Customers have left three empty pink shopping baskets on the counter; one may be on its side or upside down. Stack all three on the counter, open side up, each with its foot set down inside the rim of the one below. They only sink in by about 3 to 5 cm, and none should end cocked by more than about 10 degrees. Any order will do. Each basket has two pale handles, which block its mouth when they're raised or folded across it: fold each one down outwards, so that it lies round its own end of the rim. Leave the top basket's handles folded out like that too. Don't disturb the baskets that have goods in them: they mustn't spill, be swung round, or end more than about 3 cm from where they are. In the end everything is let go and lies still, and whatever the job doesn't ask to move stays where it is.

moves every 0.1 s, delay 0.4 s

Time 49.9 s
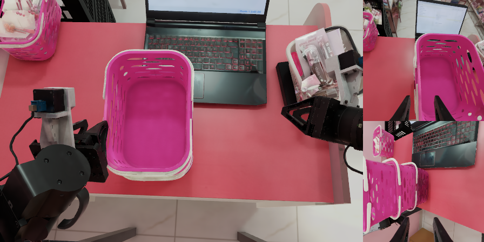C574 R547640293440569540576565500033 L461624283514562577599488492033

L501503501
L501502500
hold
hold
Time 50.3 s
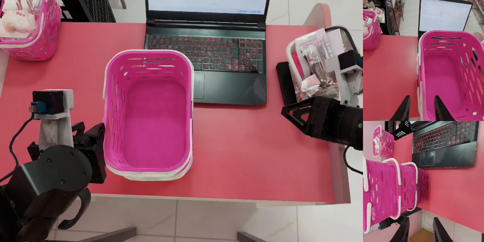C574 R547640293440569540576565500033 L459625283511563577599490493033

hold
hold
hold
hold
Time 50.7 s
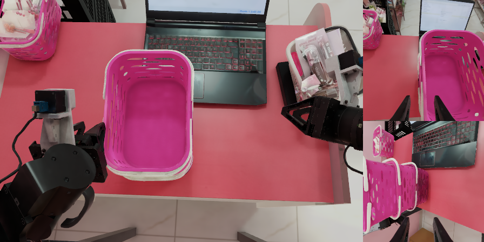C574 R547640293440569540576565500033 L460626283511563577599491494033

hold
hold
hold
hold
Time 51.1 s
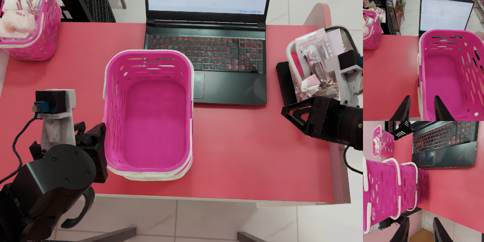C574 R547640293440569540576565500033 L460626283511564576599491493033

hold
hold
hold
hold
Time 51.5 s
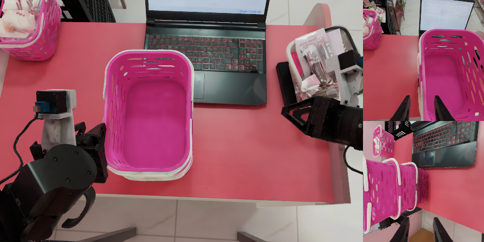C574 R547640293440569540576565500033 L460626283511564576599491493033

done
